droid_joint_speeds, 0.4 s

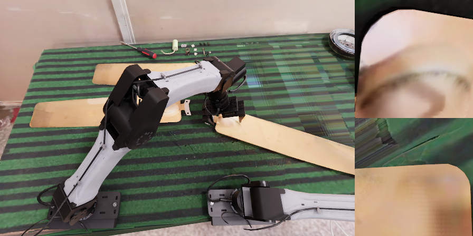R joints -96 151 127 -75 -46 -75, 74 -710 29, 72 4 -69, -27 -90 -33, 94. L joints -52 142 119 -56 25 -47, 267 -224 36, -22 -40 -89, -8 -90 42, 95. Camera -5 -33 587, 46 -2 -89, -2 -100 1

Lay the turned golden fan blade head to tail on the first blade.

[0.00, 0.02, 0.03, -0.03, 0.01, -0.01, 0.00, -0.02, 0.02, 0.03, 0.00, 0.00, -0.02, 0.00]
